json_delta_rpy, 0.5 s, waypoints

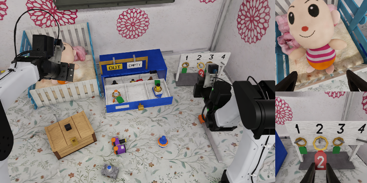R 446 -371 118, 98 -14 -11, -14 -99 0, 21. L 544 197 155, 68 -5 -73, -22 -97 -14, 91. Camera -119 2 745, 65 -12 -76, -18 -98 0

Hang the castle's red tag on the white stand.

{"right": {"position": {"x": 9.1, "y": 1.2, "z": -8.2}, "rotation": {"roll": -0.5, "pitch": -0.9, "yaw": 0.4}, "grip": 0.11}, "left": {"position": {"x": -0.1, "y": 0.2, "z": 0.0}, "grip": 1.00}}
